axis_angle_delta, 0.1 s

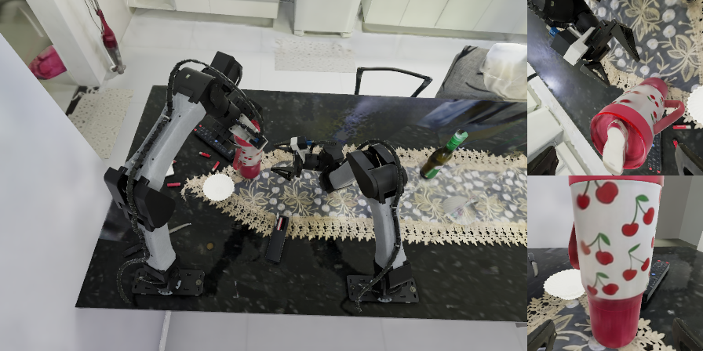R 389 6 102, 8 100 3, 100 -8 2, 92. L 340 90 287, 25 -44 -86, -61 62 -49, 93. Camera -176 44 892, 53 0 -85, 3 -100 2

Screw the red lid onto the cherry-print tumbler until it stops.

done
